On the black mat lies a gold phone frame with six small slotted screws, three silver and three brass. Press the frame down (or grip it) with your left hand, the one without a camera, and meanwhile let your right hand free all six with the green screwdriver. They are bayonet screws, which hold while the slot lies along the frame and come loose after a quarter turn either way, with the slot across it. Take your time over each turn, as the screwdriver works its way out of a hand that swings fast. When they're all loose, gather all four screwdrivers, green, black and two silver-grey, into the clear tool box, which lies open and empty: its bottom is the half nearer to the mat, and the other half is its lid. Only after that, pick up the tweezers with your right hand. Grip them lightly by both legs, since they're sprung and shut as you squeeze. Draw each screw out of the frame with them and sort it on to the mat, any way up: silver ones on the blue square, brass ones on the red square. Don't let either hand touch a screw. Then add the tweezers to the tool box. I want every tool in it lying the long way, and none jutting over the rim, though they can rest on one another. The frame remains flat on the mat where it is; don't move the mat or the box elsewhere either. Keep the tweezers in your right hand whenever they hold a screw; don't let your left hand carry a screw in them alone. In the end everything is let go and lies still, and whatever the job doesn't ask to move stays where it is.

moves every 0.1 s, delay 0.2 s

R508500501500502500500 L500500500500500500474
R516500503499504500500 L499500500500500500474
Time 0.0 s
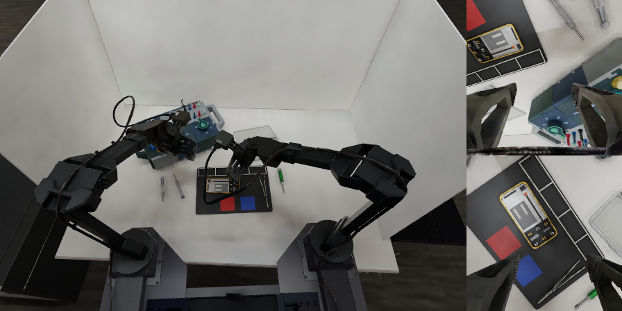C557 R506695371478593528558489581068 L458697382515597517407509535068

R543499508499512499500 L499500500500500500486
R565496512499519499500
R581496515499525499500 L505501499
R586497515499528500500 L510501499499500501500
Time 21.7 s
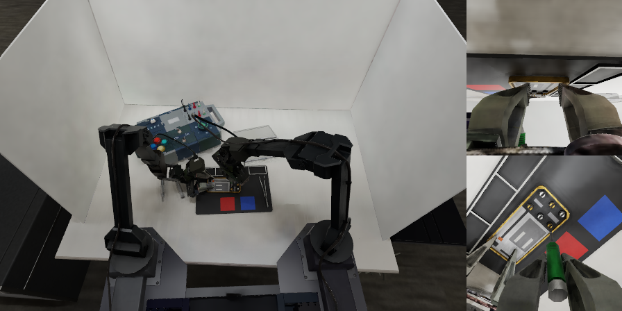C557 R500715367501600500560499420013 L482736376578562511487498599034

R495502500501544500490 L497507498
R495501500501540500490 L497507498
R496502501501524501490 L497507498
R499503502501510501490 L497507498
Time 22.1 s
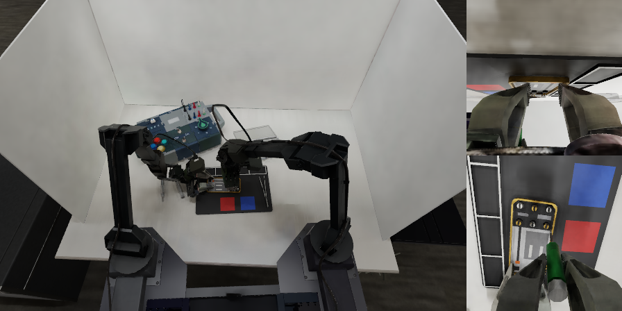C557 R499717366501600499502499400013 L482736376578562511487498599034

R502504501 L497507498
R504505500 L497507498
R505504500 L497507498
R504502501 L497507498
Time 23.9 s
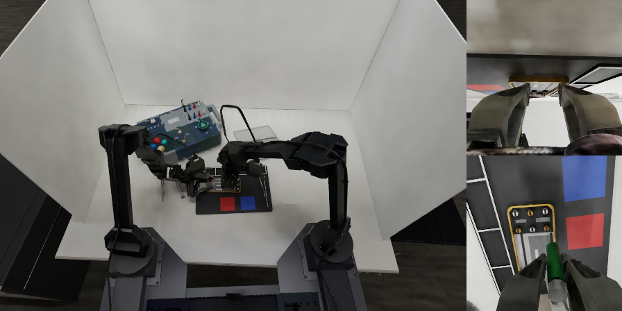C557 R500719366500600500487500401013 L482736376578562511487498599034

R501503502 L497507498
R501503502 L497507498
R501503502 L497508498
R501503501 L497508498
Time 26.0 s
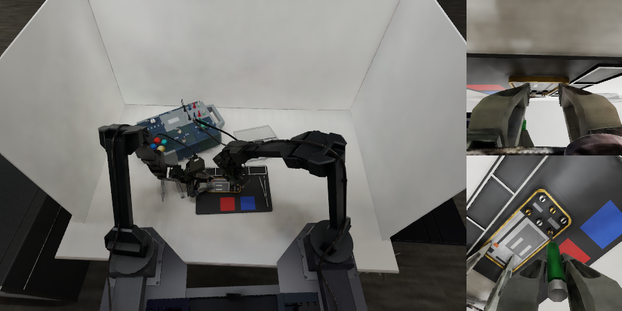C557 R501720367501600500573499432013 L482736376578562511487498599034

R497497500500463501490 L497507498
R497497500500469501490 L497507498
R498497500500473500490 L497507498
R497496500500484500490 L497507498
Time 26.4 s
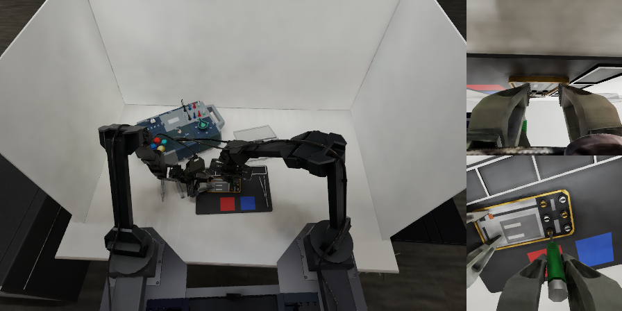C557 R501720367501600500597499477013 L482736376578562511487498599034

R497496500500494500490 L497507498
R496495500 L497507498
R496495500 L497508498
R496494500 L497508498
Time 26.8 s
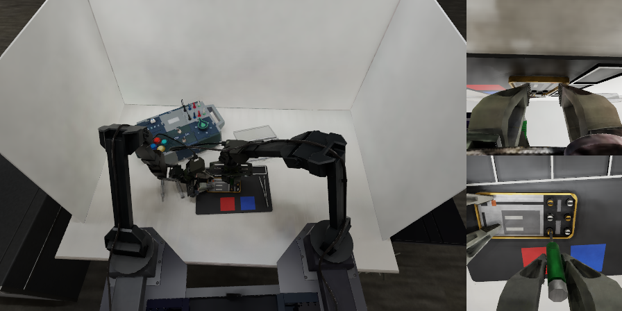C557 R501720367501600500600499495013 L482736376578562511487498599034

R496494501 L497508497
R496493502 L497507497
R496492501 L496507497500501503500
R496490502 L496508498500501503500
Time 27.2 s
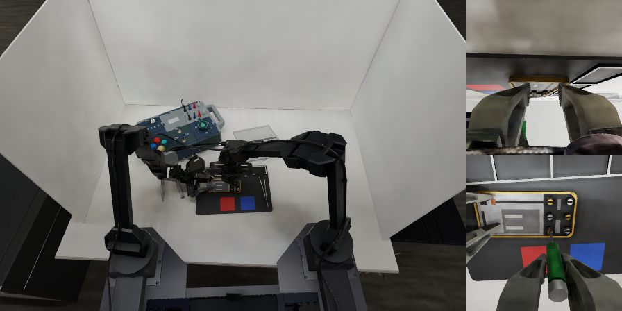C557 R501720367502600499600498495013 L482736376578562511487498599034

R496487502 L497507497
R496488504502507502490 L497508497
R495489506502514502490 L496508498
R493490509502532502490 L496508497
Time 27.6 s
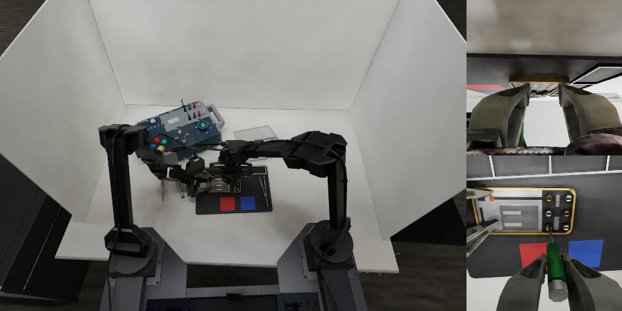C557 R502719366503600498600497495013 L482736376578562511488498599034

R492490512503547502490 L496508497
R492492514503555502490 L496508498
R493493514502557502490 L496508498
R494495514502557501490 L496508498
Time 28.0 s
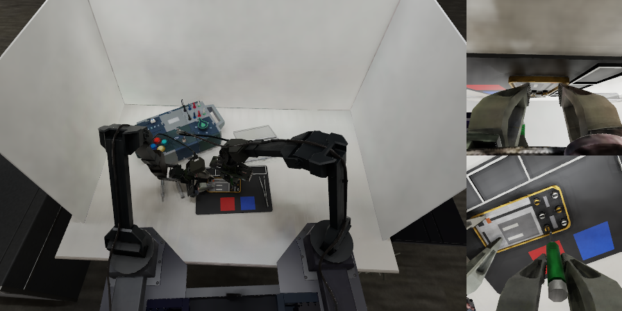C557 R501718367503600498588497452013 L482736376578562511488498599034

R494495513502557501490 L496508498
R494496513502554501490 L496508498
R493495513502551501490 L496509497499500503500
R495497511502533501490 L496508498
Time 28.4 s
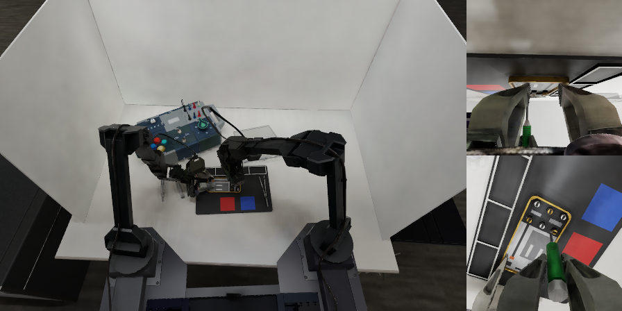C557 R500718370502600499532498405013 L482736376578562511488498599034

R498499508501517501490 L496508498
R500499507502506502490 L496508497
R500501506501503502490 L496508498
R500500503 L496508498
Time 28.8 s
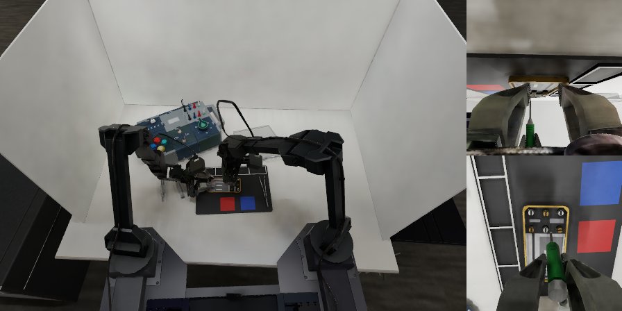C557 R500718371502600499495499400013 L482736376578562511488498599034

L496508498
L497508497
L496508497
R499498501 L496508498
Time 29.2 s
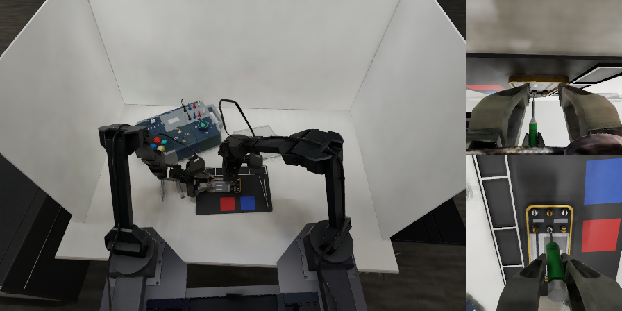C557 R500719373500600500493500400013 L482736376578562511488498599034

R499498501 L496507498
L496507497
L496507498
L496507498
L496507497
L496507498
L496507498
R499499501 L496507498
R499499502 L496507498
R499499502 L496507498
R499499501 L496507498
L496507498
L496507498
L496507498
L496508498
L497507498
L496508497500500503500
R500501500 L496508497
R500502500 L496508497500500503500
R500502500 L496508497
R500504500 L496508497499501503500
R501504500 L496508497499501503500
R501505499 L496509496
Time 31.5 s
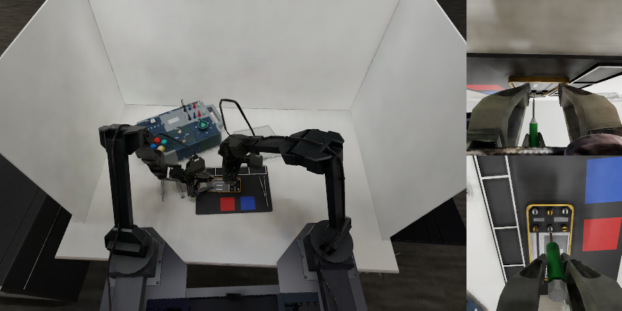C557 R500719373500600500493500400013 L482736376578562511487498599034

R501505499 L495509497
R502505498 L496508497
R502505498 L496508497
R502505498 L496508498
R502504499 L496508498
R502502499 L495508497
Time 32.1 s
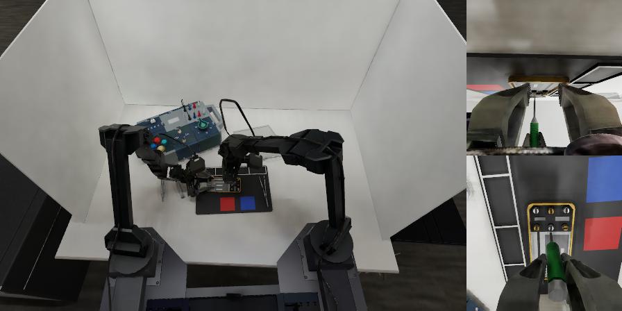C557 R500719373499600500493500400013 L482736376578562511488498599034

R501502499 L495508497
L495508497
L495508497
L496509496
L496509496
R500500499500491499490 L495508497
R500500499500482499490 L495508497
R500499499500473500490 L496508497
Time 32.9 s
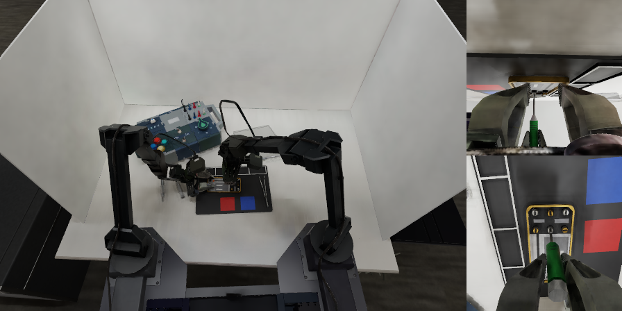C557 R500720373500600500495500400013 L482736376578562511488498599034

R500499500500468500490 L496508496
R499499499500464500490 L496508497
R499499499500462500490 L496508497
R500499499500459500490 L495508497
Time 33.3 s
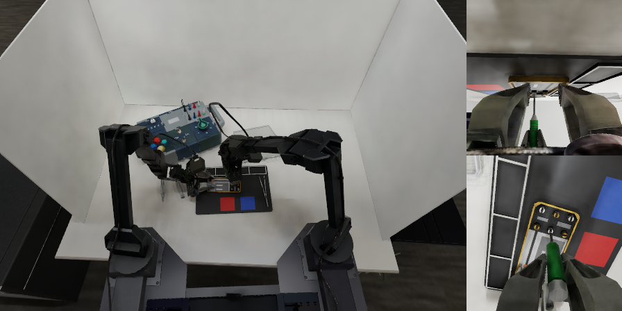C557 R500720373501600500529499404013 L482736376578562511488498599034

R500499500500458500490 L495508497
R500498500500459500490 L496508497
R500498500500459501490 L495508497
R500498500501462501490 L495508497
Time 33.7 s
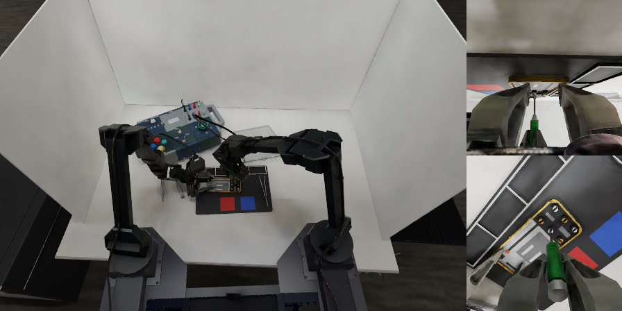C557 R501720372501600499574499433013 L482736376578562511488498599034

R500498500501464501490 L496508497
R500498500501470501490 L496508497
R499497501501474501490 L495509497
R499497501501485501490 L495508497
